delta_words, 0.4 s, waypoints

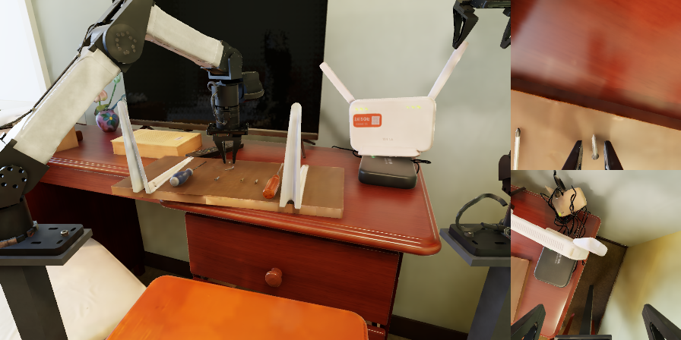R 463 -21 676, 1 89 45, 100 0 -3, 95. L -72 254 767, -1 100 8, 100 1 2, 21. Camera 289, 0 35 94, 100 1 0

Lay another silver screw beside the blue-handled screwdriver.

R right 0 L right 1 down 8 tipaway 0 open 1
